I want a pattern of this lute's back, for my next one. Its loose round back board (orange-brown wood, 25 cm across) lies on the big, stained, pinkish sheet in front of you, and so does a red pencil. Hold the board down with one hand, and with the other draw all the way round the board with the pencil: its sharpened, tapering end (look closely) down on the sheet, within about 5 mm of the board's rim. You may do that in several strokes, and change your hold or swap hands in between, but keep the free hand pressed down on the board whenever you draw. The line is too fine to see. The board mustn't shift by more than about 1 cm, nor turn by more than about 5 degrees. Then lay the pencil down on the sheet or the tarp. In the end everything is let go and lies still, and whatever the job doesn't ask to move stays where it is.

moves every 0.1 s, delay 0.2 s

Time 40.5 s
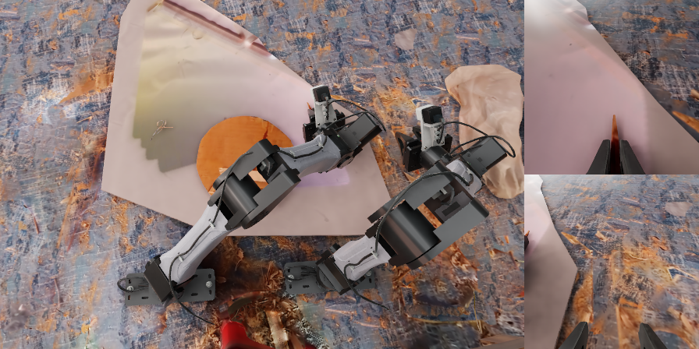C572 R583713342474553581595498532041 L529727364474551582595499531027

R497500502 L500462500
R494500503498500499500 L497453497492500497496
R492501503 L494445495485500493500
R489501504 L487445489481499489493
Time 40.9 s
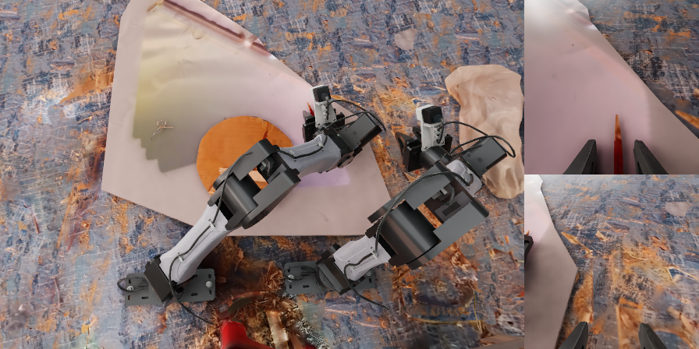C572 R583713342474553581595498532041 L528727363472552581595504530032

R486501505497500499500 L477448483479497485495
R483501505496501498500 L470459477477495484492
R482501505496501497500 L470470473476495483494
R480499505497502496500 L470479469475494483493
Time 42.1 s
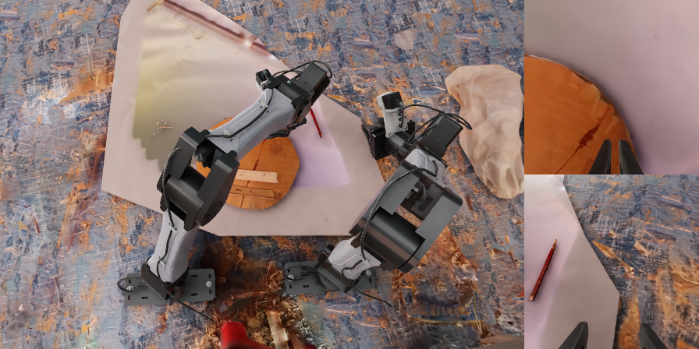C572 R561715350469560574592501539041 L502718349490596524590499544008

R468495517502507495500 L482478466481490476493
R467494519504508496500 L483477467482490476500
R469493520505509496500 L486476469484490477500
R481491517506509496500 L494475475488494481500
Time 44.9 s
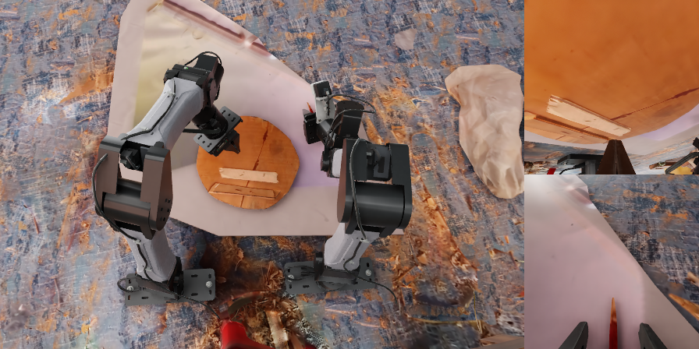C572 R530724364476554581595497530041 L482714330540590482567485573000

L500500503
L500500503
L500500504
L500500503
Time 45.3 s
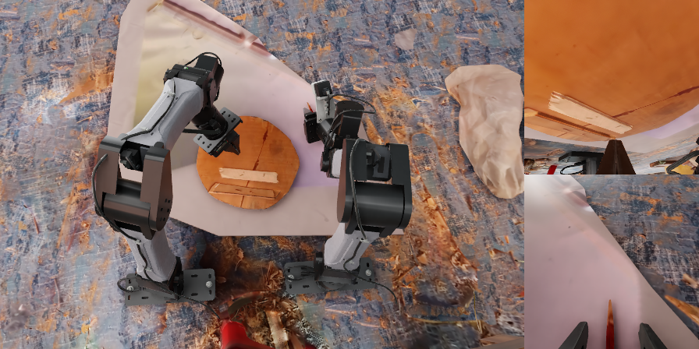C572 R530724364476553581595497530041 L482713330540590482567485573000

L500500503
L500500503
L500500503
L500500502
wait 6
R500501498499499500500
R501503496499498500500
R501505494
R502506493499497501500
R500507495500497501495
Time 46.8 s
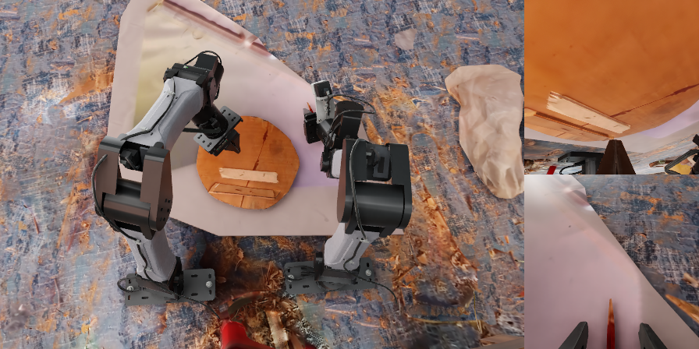C572 R530725363476554580595498530041 L482713331540590482567485573000

R501507498501497500495
R502509500
R502510501
R502510501
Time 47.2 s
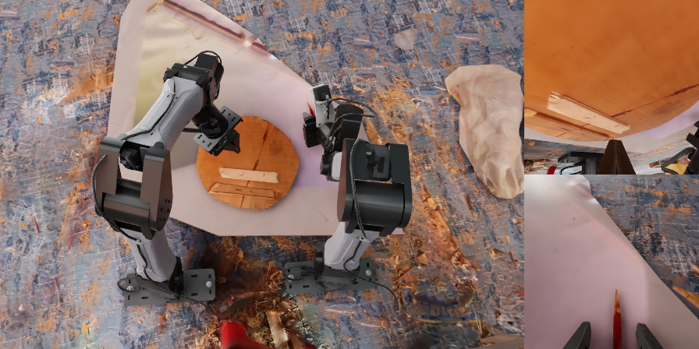C572 R530727362474555580595498532037 L482713331540590482567485573000

R500500500500500500500
R500500500500500500500
hold
R502500499
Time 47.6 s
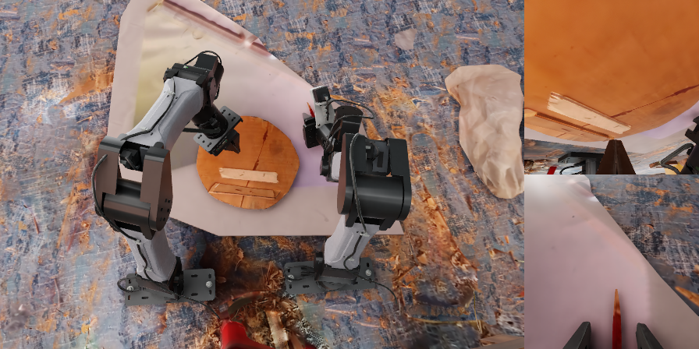C572 R530728363474554580595498532037 L482713331540590482567485573000

R502501499
R502502499
R502502499499500500463
R502502499499500500463
R501502499499500500486
R500502499
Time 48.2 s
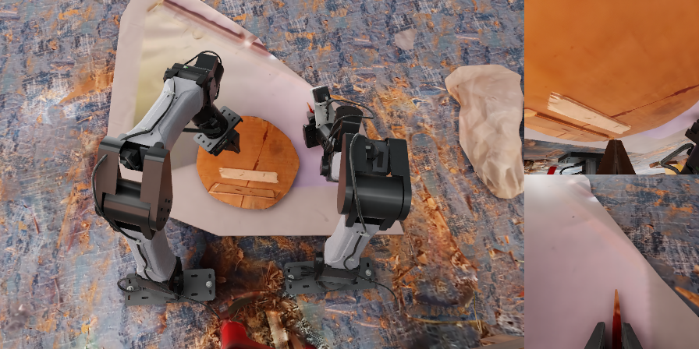C572 R530727363474554580595498532005 L482713331540590482567485573000

R500502499
R500502499
R500502499
hold
hold
R500502499
hold
hold
R500502499
R500502499
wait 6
R500486500 L500500500
R500472499 L499498500500501499500
R500470500 L500498499
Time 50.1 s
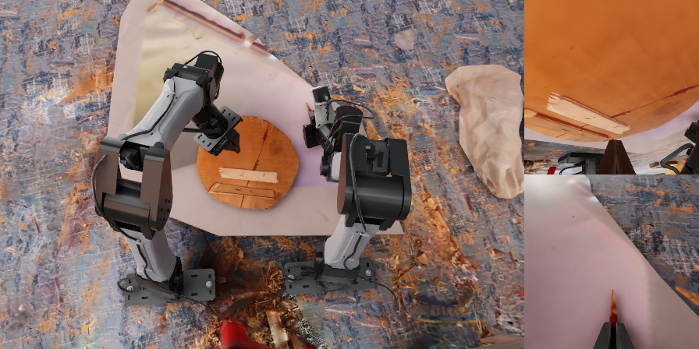C572 R530728362474554580595498532005 L482713331540590482567485573000

R501461505498501505496 L500497499501503499500
R501458509494502511496 L499496499501504499500
R497455504490503515496 L499495499501504498500
R492455496487504518496 L499493498501504498500
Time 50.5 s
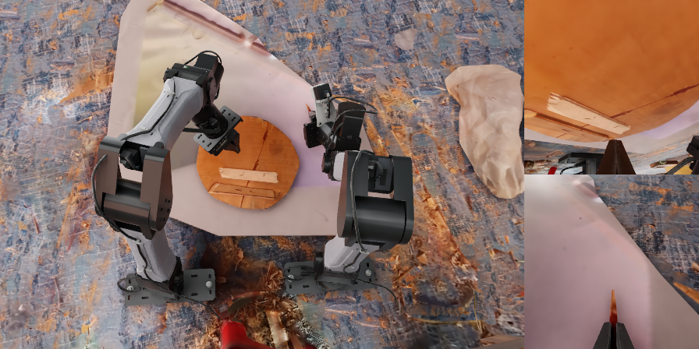C572 R530719361472559576595505531005 L482713331540590482568484571000

R484467483483504519496 L499493498501504498500
R480477475480505520496 L499491498501504498500
R478485470479506519496 L498492497501504498500
R476486470480507518496 L498493496501504498500
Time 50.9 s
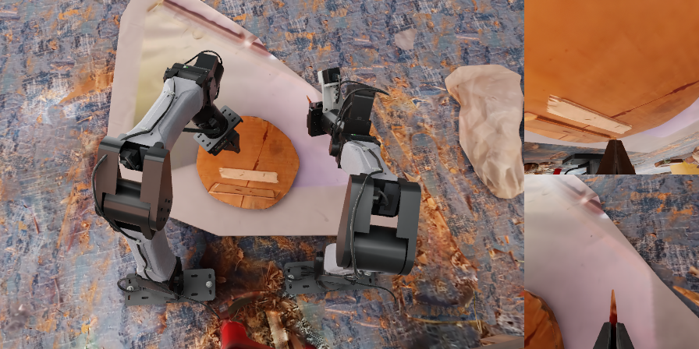C572 R527712357465564568594523526005 L482713331540590483570482569000

R474484471481507517496 L498495495500505498500
R474483473482507516496 L498496495500505498500
R475483473482508515496 L499497494500504498500
R475484474481509514496 L499498494500504498500
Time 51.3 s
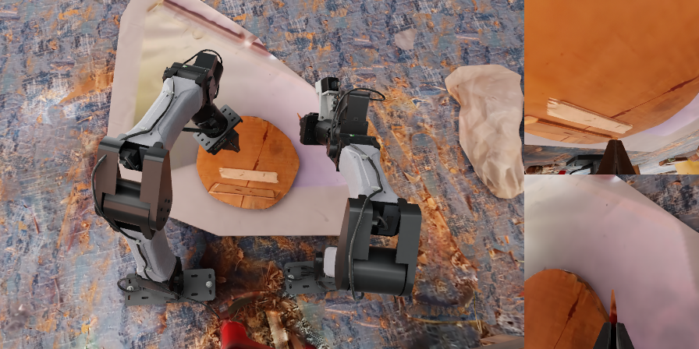C572 R520712346458573555590542513005 L482713332540590483573480566000

R475484473481510513496 L499500494500504498500
R475484473480510512496 L499501494500504497500
R476485472480511511496 L499502494500504497500
R476485473480511509496 L499503494500504497500
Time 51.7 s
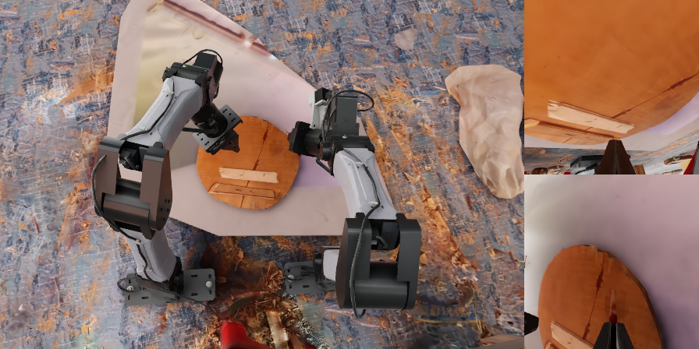C572 R512712335452579539584554493005 L482713331540590483575479562000

R476486472479512508496 L500504495500504497500
R476486472479513506496 L500504495500505497500
R477486472479514505496 L500505496500504497500
R478487472479515503496 L500506496500504497500
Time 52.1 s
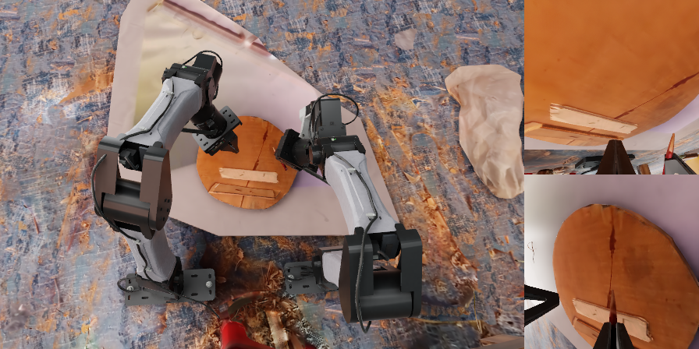C572 R504712324449582524578556473005 L481713331540590483577477559000

R480488472479516501496 L500507495500504497500
R481489472479517499496 L500508495500504497500
R482490473480517497496 L501508496500504496500
R482490473480518495496 L501507496500504496500
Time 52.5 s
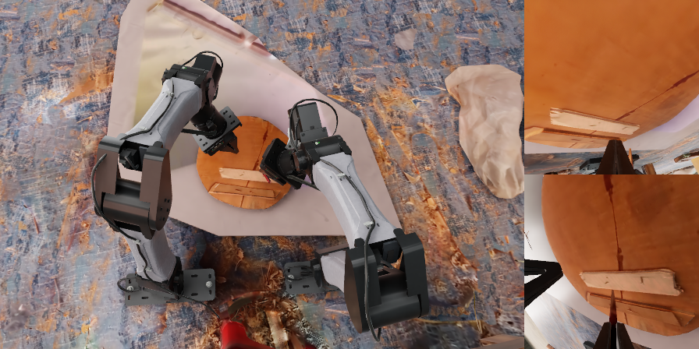C572 R495711313448585509573550453005 L481714331540590483579476556000

R482490473480518494496 L501507497500504496500
R482491474481519493496 L501507496499504496500
R489492484487516494496 L501507496499503497500
R491495486488515493496 L502506495499503497500
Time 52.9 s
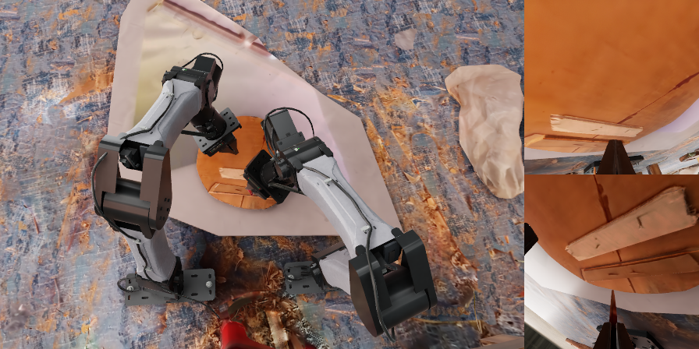C572 R488710303451587496569536437005 L481715331540590483581474553000

R492495489489514492496 L502506495499503496500
R490495488490512492496 L502506495499503496500
R492497491492511493496 L502505495499502497500
R495500494493510493496 L501505495499502497500
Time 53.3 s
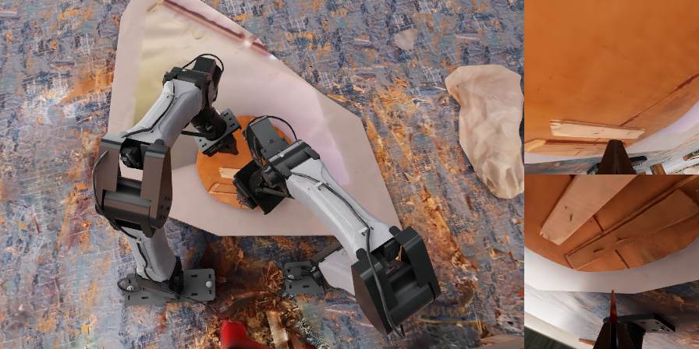C572 R484709297454588489564524427005 L481716331540590482582473550000

R496502497494510493496 L501504495498502497500
R496502498495508493496 L501504495498502497500
R496502499496508494496 L501504495498502497500
R496501499497507494496 L501504495498501497500
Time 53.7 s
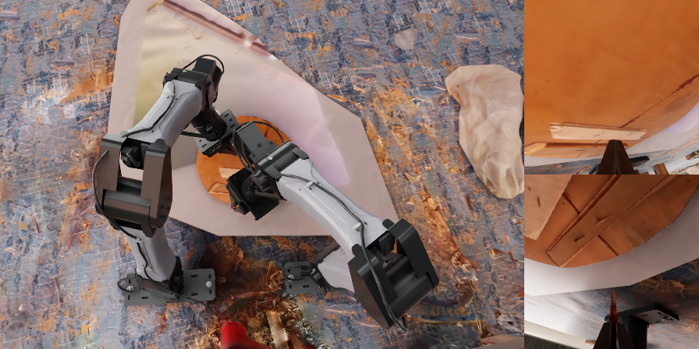C572 R483711294457589485560516422005 L481717331541590482583472549000

R496501499497507494496 L501503497
R496501500498506495496 L501502499500501498500
R497499502499505496496
R498497505501504497496
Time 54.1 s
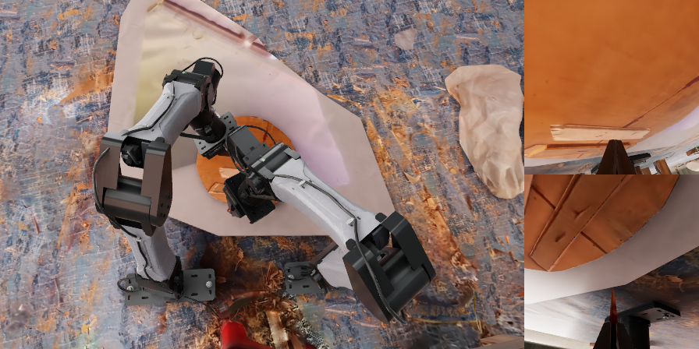C572 R481712292459589481557509418005 L481718330542589480583471549000

R498497505502503497496
R498497505502502498496
R499497505502502498496
R499497505502502498496
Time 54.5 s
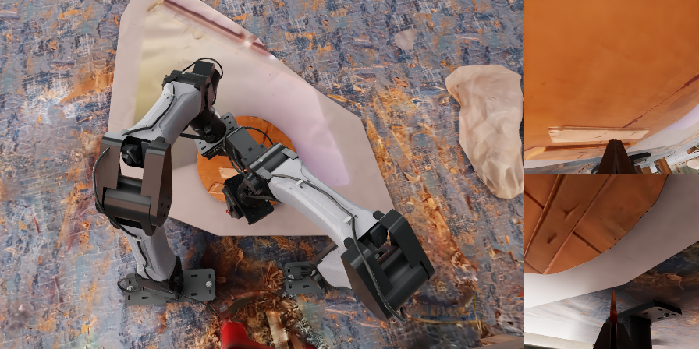C572 R481712292459589481556508417005 L481718330543588481583471548000

R500499503
hold
R502501500
hold
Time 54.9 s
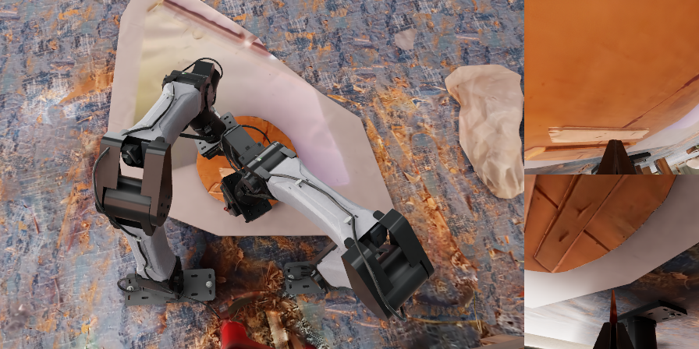C572 R481712293460590484554509417005 L481718330543588480583471548000

hold
hold
hold
R500502501 L499502499500500501500
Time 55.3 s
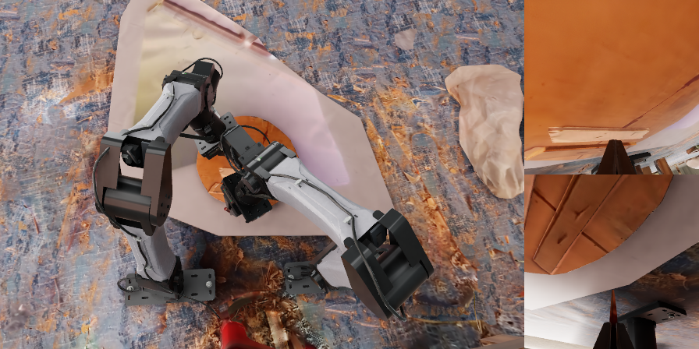C572 R481712293461590483554508416005 L481718330543588480583471548000

R500505502499499501496 L498505499499500502500
R500505502 L498505499
R499507503 L496507500499500503500
R499507504500499503496 L495508500500500504500
R499506504500499503496 L495507499500500504500
R498507504500498504496 L494508499500500505500
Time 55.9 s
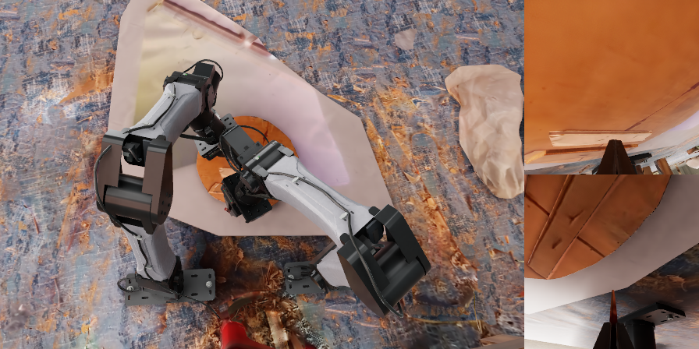C572 R481713293462591482554505416005 L481720330543588479583472549000

R497508503500498505496 L493508500500500506500
R496507502500498505496 L493508500500500506500
R496507501500498505496 L493508500500500506500
R497508499499497505496 L493509499499501506500
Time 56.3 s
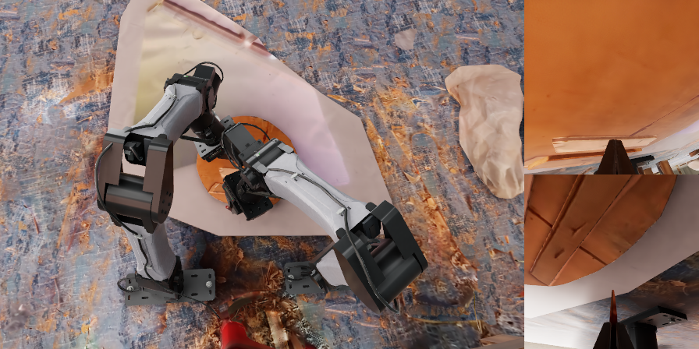C572 R482714295462591482553506416005 L480722329541589479583473549000

R497508499499497505496 L493508500500500506500
R498508498499497505496 L493509499499501506500
R497507498499498505496 L493508499500501506500
R497507498499498505496 L493507500500501506500
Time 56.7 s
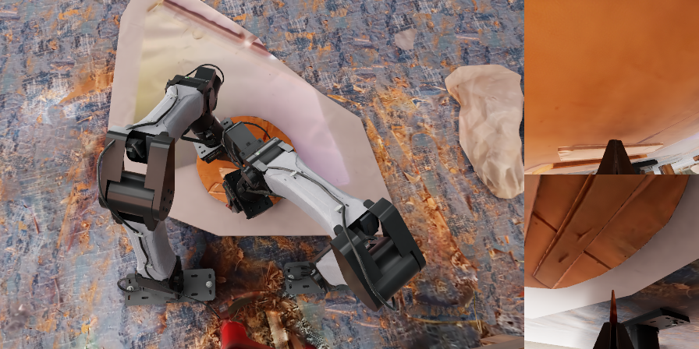C572 R482715295462591482554506416005 L479724329539589478584476549000

R497507498499498505496 L493508499500501506500
R500500500500500500496 L500500500500500500500
R500500500
hold
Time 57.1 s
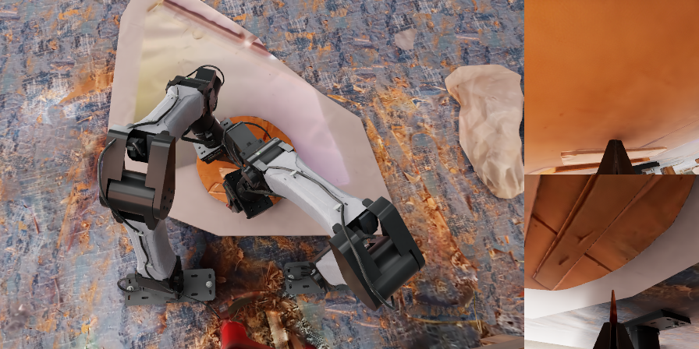C572 R482716295461590482554506416005 L479724329538590477584477549000

hold
R500513502500497504496 L495509497498501504500
R500526504499495508496 L489518494497501507500
R506525514502495504496 L487523492496501509500
R510516521505497499496 L484528490495502511500
R514504514506496496496 L480532488494502513500
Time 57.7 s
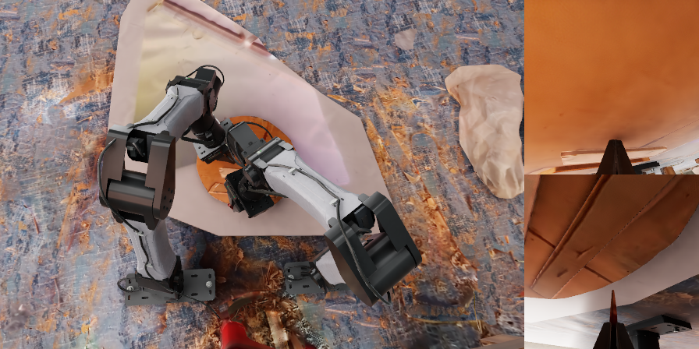C572 R484721297462590479554503416005 L479724329539589477584476549000

R522503505504495492496 L475535487494502516500
R525502503504495491496 L474537486493503517500
R526502503504495490496 L473538485493503517500
R528505500503495490496 L473538486493503518500
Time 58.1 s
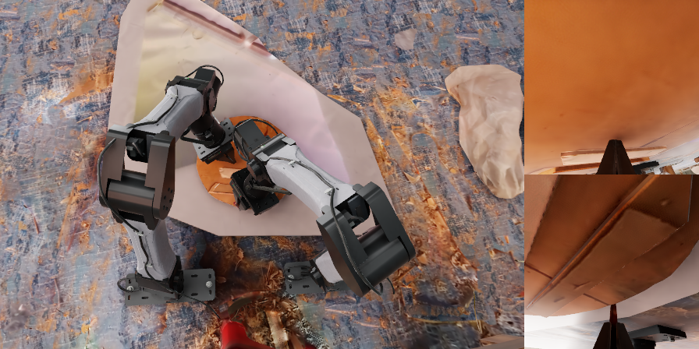C572 R487721297465591478557501418005 L479724329539589477584476549000

R531508496502495489496 L472539485492503518500
R531507496503496490496 L473539484492503518500
R532507497504496490496 L473538484492503518500
R532507496504496490496 L473539484492503518500
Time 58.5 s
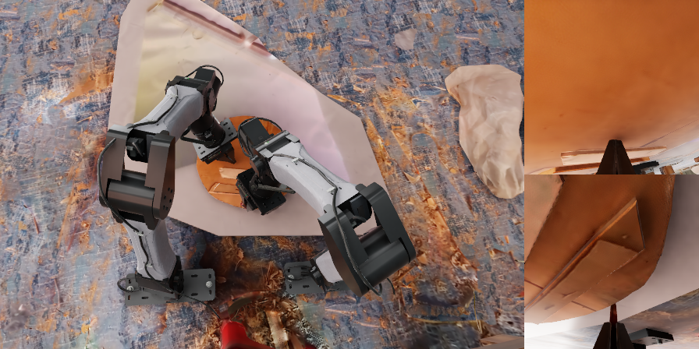C572 R491721297470592477559499419005 L479724329539589477584476549000

R530507496503496491496 L474538483492503518500
R528506496503496494496 L474538483492503517500
R526505496503497497496 L474538483492503517500
R523504499503497500496 L475538482491503517500
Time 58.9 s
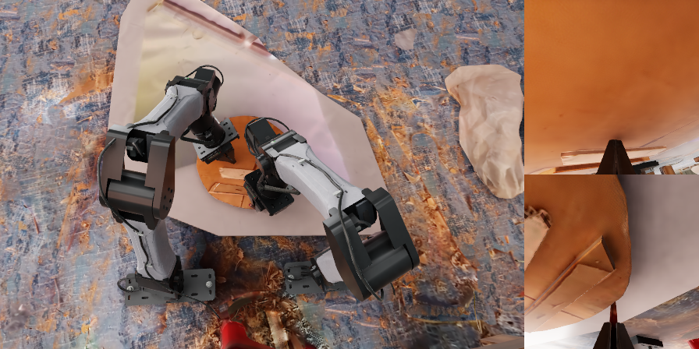C572 R497721297475594478559497420005 L479724329539589477584476549000

R520503502504497503496 L475538482491503517500
R515501511505497504496 L475538482491503517500
R511500518507496505496 L476538482491503517500
R509500519507496506496 L476538482491503517500
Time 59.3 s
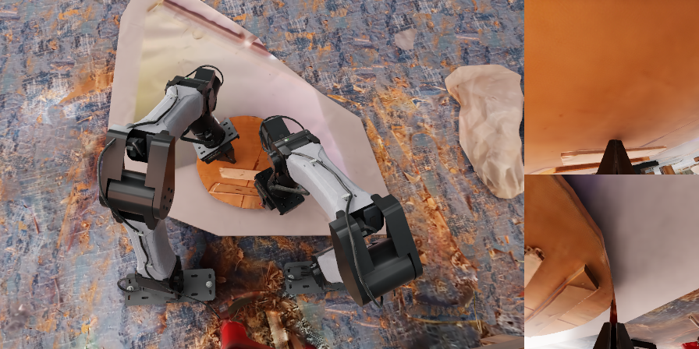C572 R502721298473594480558499419005 L479724329539589477584476549000

R509499521508496507496 L476538482491503516500
R508499523508497507496 L476538482491503516500
R507499524508496507496 L477538482491503516500
R506499523506496507496 L477537482491503516500
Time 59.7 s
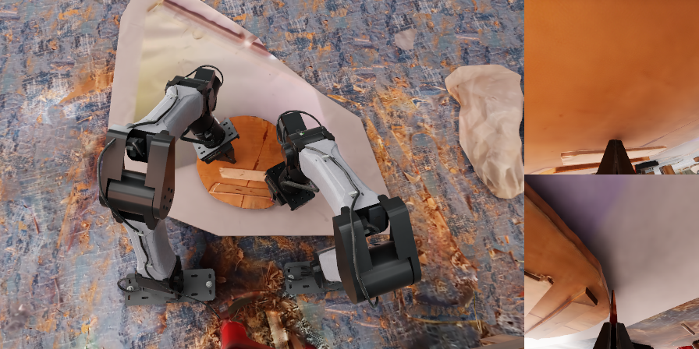C572 R507721302471594482558502418005 L479724329539589477584476549000

R506498523506496508496 L478537482491503516500
R506498522506497508496 L478537482491503516500
R506499522506497508496 L478537482491503516500
R505499522505497508496 L478537482491503516500
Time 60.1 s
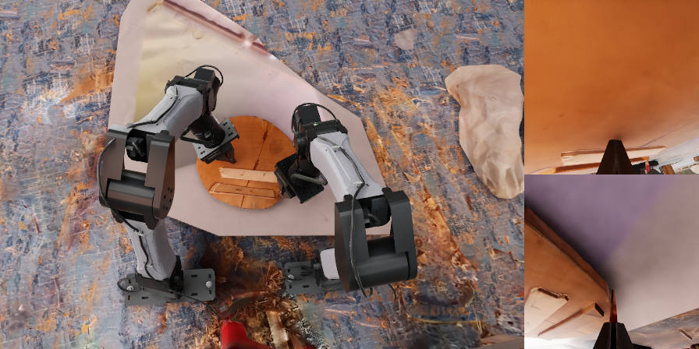C572 R512721306468593483557504418005 L479724329539589477584476549000

R504498522505497509496 L479537482491503515500
R503498524505497509496 L479537483492503515500
R502498525506497509496 L479537483492503515500
R500499522504496509496 L480537483492503515500
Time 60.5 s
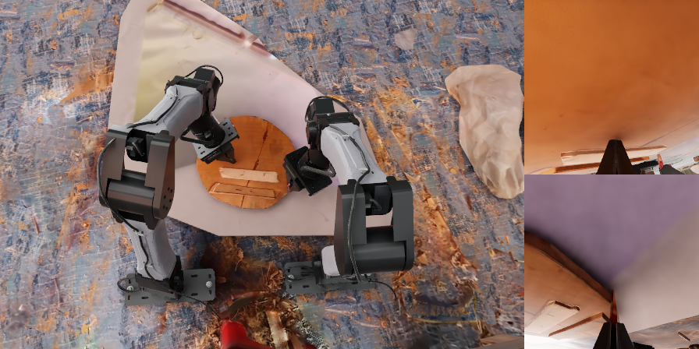C572 R516721311465592483556506418005 L479724329539589477584476549000

R499498521503497510496 L480537483492503515500
R500498521501497510496 L480537484492503515500
R500499521500497510496 L480537484492503514500
R499499519499498510496 L480537485492503514500
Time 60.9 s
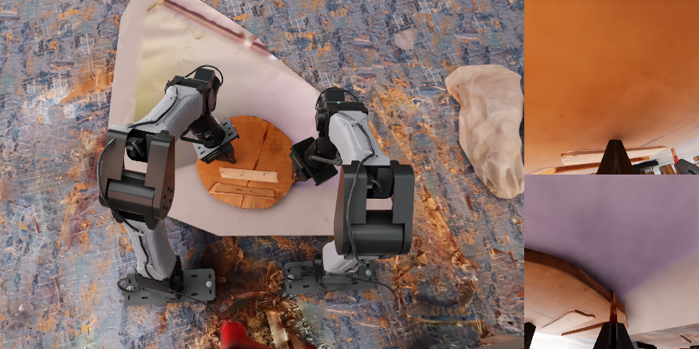C572 R519721317461590482556507418005 L479724329539589477584476549000

R499499517499498510496 L481537485493503514500
R500500518499498509496 L481537486493503514500
R500500518499498508496 L481537486493503514500
R500501518498499508496 L481537486493503514500
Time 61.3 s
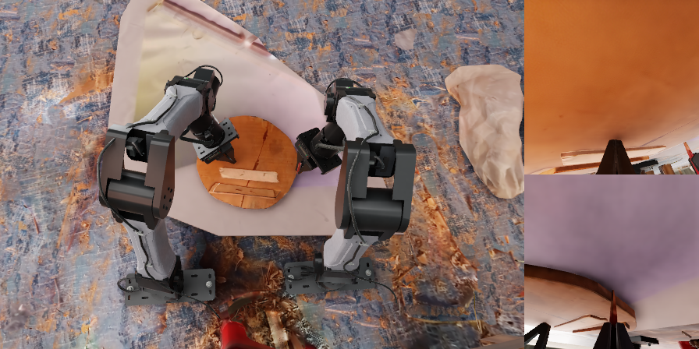C572 R521721321458588478556506417005 L479724329540589477584475549000

R499501518498499508496 L482536487493503514500
R496501520498501508496 L482536487494503514500
R493502521498502507496 L482536488494503514500
R490502517498501506496 L483536488494503513500
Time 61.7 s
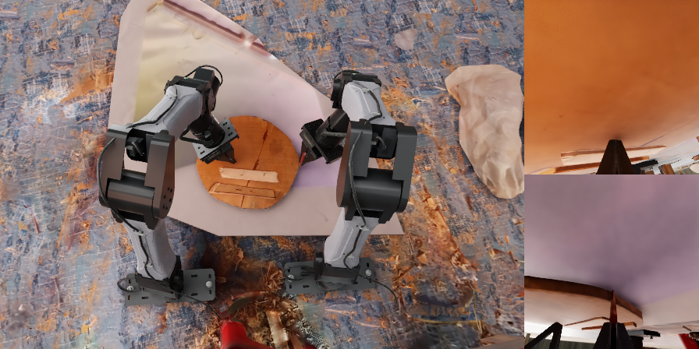C572 R522721327455586475555505417005 L479724329540589477584475549000

R489503512497501506496 L483536488494503513500
R490503508496500505496 L483536488494503513500
R491503503496500504496 L483536488494503513500
R490504502496500504496 L483536488494503513500
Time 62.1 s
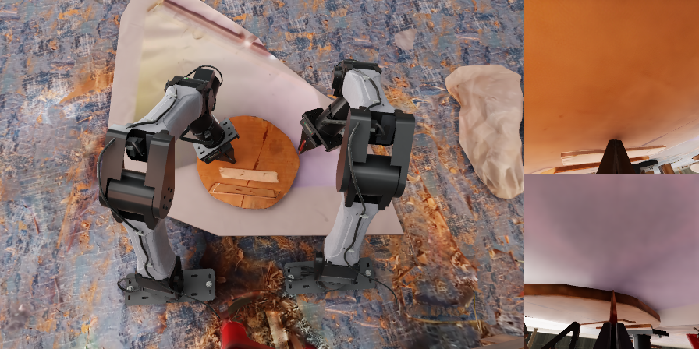C572 R522721333452584476554507416005 L479724329540589477584475549000

R491504502497501503496 L483536488494503513500
R491504504497501503496 L483536489494503513500
R491505505497501503496 L483536489494503513500
R491505503497501503496 L483536489494503513500
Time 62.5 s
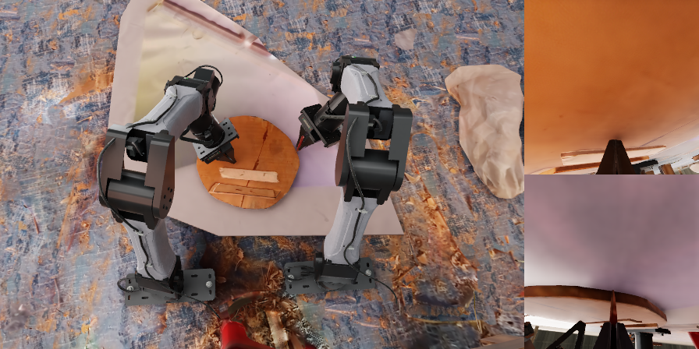C572 R521721335451584475555507416005 L479724329540589477584475549000

R493505500497501503496 L483536489494503513500
R494505498497501503496 L483537488494503513500
R494505498497501503496 L483537488494503513500
R494505498497501503496 L483536489494503514500
